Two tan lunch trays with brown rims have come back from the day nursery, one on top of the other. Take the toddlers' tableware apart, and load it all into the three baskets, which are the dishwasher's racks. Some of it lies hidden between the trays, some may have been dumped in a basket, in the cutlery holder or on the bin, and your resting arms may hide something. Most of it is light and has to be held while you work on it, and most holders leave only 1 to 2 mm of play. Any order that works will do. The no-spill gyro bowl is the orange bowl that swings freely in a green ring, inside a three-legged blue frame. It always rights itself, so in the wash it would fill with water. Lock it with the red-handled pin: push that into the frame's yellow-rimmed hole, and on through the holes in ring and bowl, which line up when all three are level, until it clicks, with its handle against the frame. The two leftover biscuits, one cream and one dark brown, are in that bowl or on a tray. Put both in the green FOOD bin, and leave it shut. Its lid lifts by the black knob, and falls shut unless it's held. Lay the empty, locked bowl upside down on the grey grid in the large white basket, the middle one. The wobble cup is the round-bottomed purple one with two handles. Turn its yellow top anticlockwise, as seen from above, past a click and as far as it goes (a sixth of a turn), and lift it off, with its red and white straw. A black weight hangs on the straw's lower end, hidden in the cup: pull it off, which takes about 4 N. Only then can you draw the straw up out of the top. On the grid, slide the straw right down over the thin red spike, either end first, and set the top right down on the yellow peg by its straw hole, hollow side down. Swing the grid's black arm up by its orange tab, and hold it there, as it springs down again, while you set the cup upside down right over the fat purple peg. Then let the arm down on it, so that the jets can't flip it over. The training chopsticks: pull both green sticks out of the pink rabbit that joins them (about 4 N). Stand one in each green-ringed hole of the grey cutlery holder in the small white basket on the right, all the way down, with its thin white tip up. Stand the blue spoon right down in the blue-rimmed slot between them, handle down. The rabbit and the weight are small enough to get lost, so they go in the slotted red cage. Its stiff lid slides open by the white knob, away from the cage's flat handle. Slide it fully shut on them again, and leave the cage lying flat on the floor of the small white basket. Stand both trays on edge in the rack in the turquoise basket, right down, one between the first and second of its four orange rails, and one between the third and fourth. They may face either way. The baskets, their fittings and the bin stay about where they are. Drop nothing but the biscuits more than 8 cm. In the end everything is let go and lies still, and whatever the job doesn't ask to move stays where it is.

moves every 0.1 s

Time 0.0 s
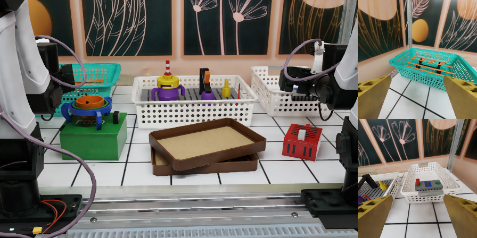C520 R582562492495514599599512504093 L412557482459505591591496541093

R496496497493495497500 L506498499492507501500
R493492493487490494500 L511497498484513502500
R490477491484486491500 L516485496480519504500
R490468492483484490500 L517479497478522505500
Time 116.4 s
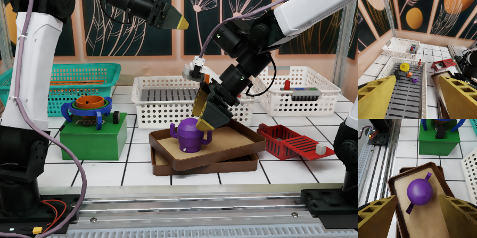C520 R508573441434575495494501600075 L504529499591540511515492402077

R492519505500503497500
R493517505501503497500
R494516506501503497500
R496516507501503497500
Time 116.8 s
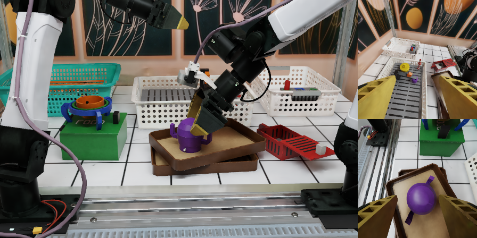C520 R506575440434575495494501600075 L504529499591540511515492402077

R497517507501502496500
R497518506501502496500
R498516505501502496500
R500514505501502496500
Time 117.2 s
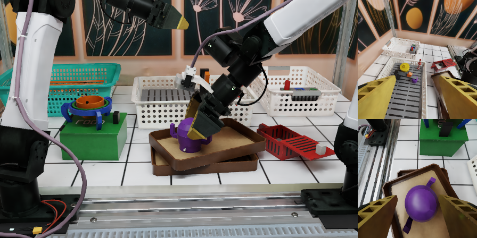C520 R504577440434575495494502600075 L504529499591540511515492402077

R501512506501503496500
R502511506501503496500
R502512506501502496500
R503512505500502496500
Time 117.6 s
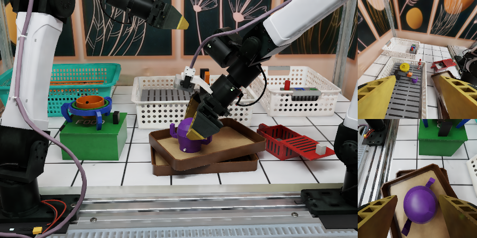C520 R504578441434575496495501600075 L504529499591540511515492402077

R503510504500502496500
R502505503
R501502503
hold
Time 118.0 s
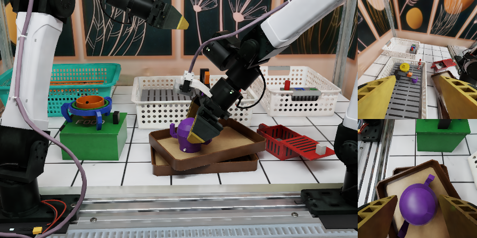C520 R505580442436577497496501600075 L504529499591540511515492402077

hold
hold
hold
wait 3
R499499500500500500472 L507516507505504492488
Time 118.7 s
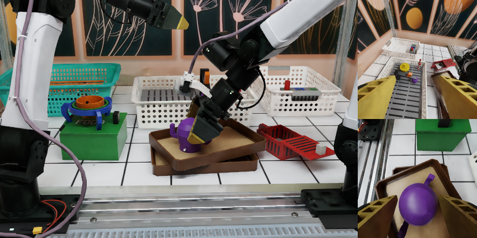C520 R505581442436577497497501600069 L504529499591539511515492401075

R499499500500500500472 L513531515511509485488
R499499500500500500485 L517547518517511481473
R500499500500500500487 L520548521524512479479
R500498500500500501487 L518544519530510480478
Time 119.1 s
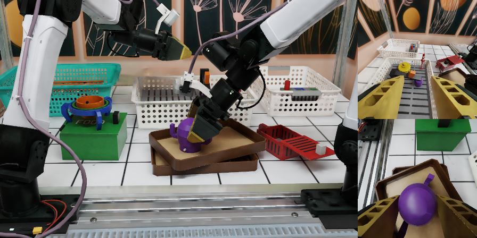C520 R505581442436577497497501600061 L508550504596527507507498400043

R500499500500500500487 L516537517535508482488
R501484499 L514529512535505485494
R502469497499499499490 L514525508532503487500
R504452503499504498490 L511509504524502490500
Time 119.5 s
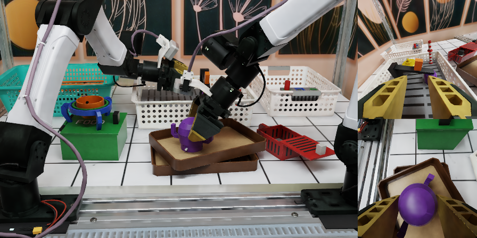C520 R505579441439579495497504600061 L510566508599514510506522403035

R504437510501509499490 L508496501516502493500
R513446525500525497490 L507487498511502495500
R523465536498539493490 L507487497507502497500
R533482544496549491490 L507492496504502498500
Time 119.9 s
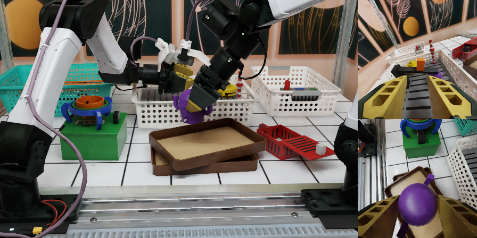C520 R506565447440580505513503599061 L511566509599509511507532405035

R537486551497555491490 L507494496502502498500
R537482555501557495490 L506495496
R536478557505558497490 L504498497
R537479558507559500490 L501500498
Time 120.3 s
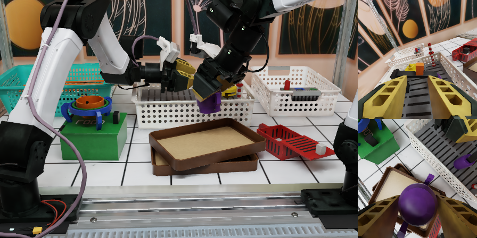C520 R517564462460586532566503575061 L512564508599507509506534406035

R538479559509559501490
R538481558511558503490
R538482557512557504490 L499502500
R533482547513547505490
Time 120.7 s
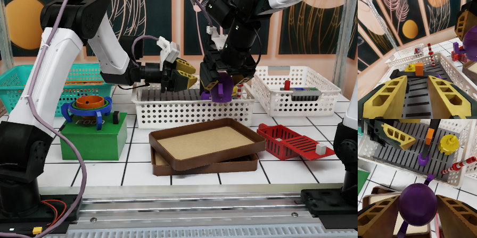C520 R525563474480585550593500537061 L512564508599507509506534406035

R527481541513539505490
R518481529512526504490
R510481522511516503490
R507482517509510502490
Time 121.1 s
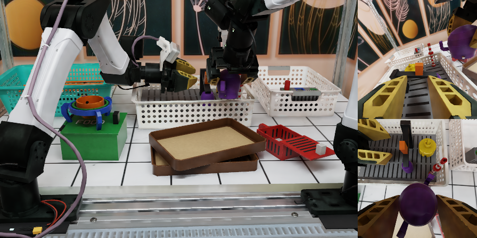C520 R531562481494582557600501509061 L512564508599507509506534406035

R505482516509507502490
R504483515508505501490
R503483515508504501490
R502484513507503501490
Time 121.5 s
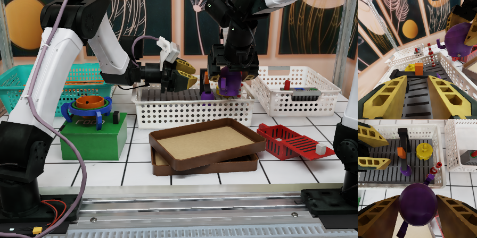C520 R531560483496580560600501506061 L512564508599507509506534406035

R501489509505502501490
R501494504503501501490
R500497501
hold
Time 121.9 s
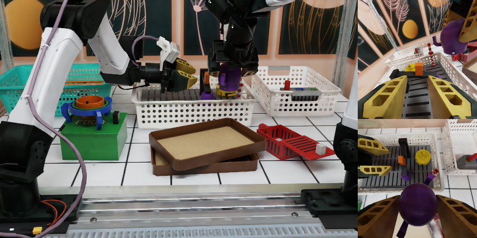C520 R532558485496578563600501504061 L512564508599507509506534406035

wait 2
L508501500
L515502500
L518502500
L520502502
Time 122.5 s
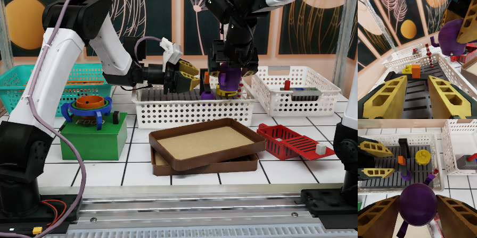C520 R532558485496578563600501504061 L515565506600507507504533406035

L515500505
L512497509
L511496510
L512496510
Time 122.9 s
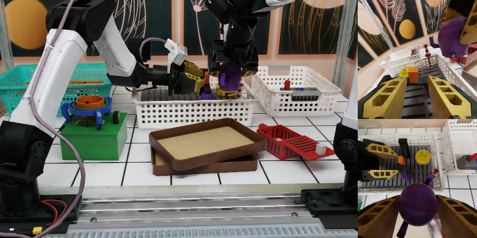C520 R532558485496578563600501504061 L518565506600507506503533406035

L514498508
L514498508501498500500
L511498508
L508498508
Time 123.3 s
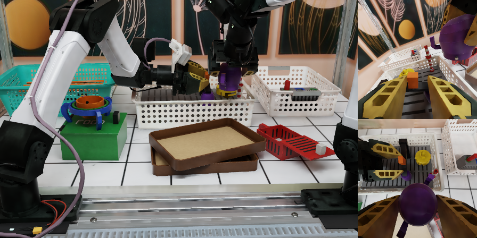C520 R532558485496577563600501504061 L521565506600507505503533406035

L506498508
L505498508
L505498508
L505499508
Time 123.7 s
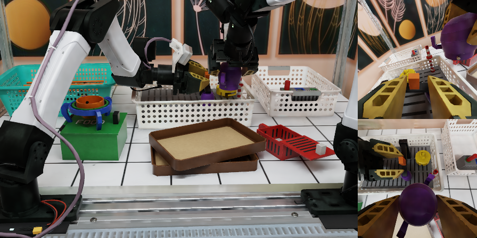C520 R532558485496577563600501504061 L521565507600507506504534406035

L504499506
L503500504
L501501502
hold
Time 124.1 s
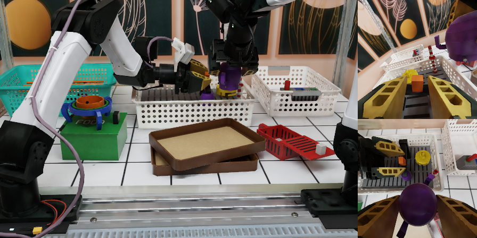C520 R532558485496577563600501504061 L522565508599507508505534406035

hold
hold
hold
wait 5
L500499500500500500478
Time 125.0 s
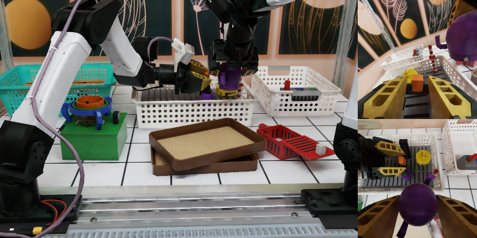C520 R532558485496577563600502504061 L522565508599507508505533406030

L500499500500500500478
L500499500500500500489
L500499500500500500495
L499495501492500500495
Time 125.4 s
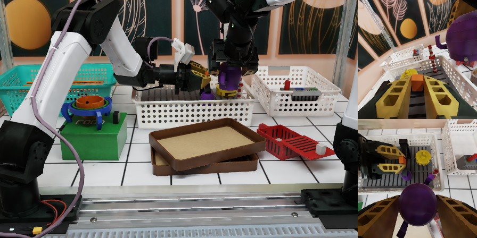C520 R532558485496577563600502504061 L522565508599507508505533406018

L498491502483500499495
L498487502476500499505
L497485503472500499500
L497484502470500499500
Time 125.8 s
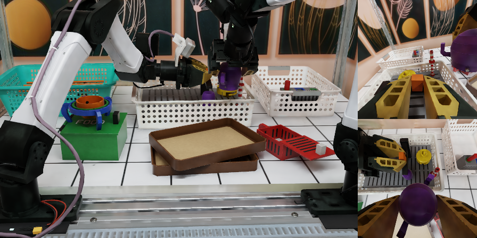C520 R532558485496577563600502504061 L523563509599507507506519402018

L496483502469500499500
L496483502468501499500
L495483502467501499500
L494484503467501499500
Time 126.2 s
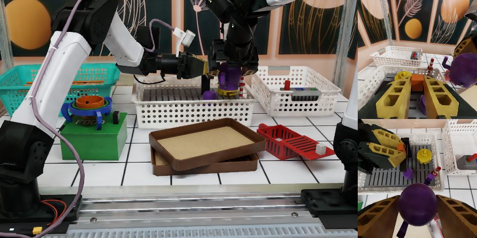C520 R532558485496577563600502504061 L524558511600507505506489401018

L494485504467501499500
L494485505468501499500
L494486506468502498500
L494488507470502498500
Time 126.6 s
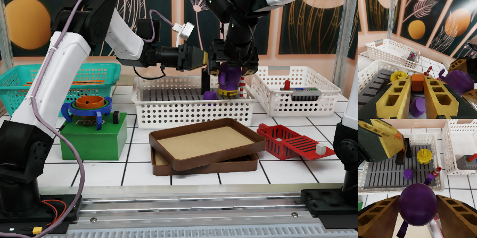C520 R532558485496577563600502504061 L523554513600508504507461408018

L494488508470502498500
L494490509471502498500
L494490509471502498500
L494491510471502498500
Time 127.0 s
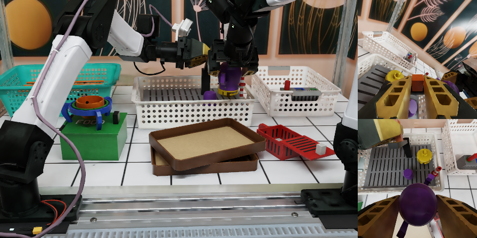C520 R532558485496577563600502504061 L523551517600506502506437422018

L494492510471502498500
L494493511471502498500
L494494511472502498500
L494495511474502498500
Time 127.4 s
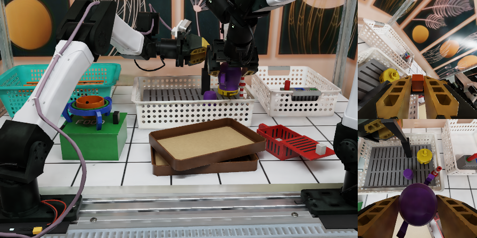C520 R532558485496577563600502504061 L523550521600505500504419442018

L493496510477502498500
L494498506484502499500
L494498502490502499500
L495499500495502499500
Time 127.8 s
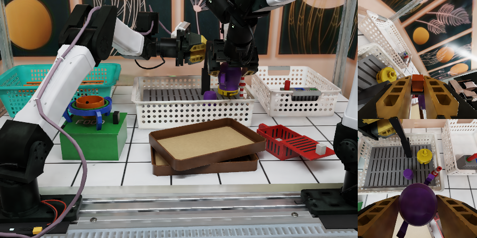C520 R532558485496577563600502504061 L523549523600504500503411455018

L495499499497502499500
L495499499
L495499499
L495499499
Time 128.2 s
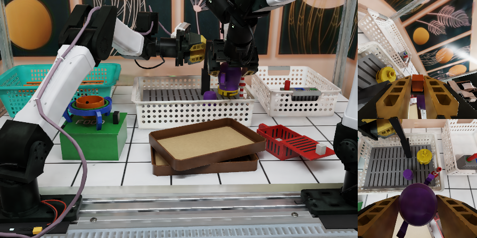C520 R532558485496577563600502504061 L523549523600504500503409458018

L495499499
L496499499
L497499500
L497499501
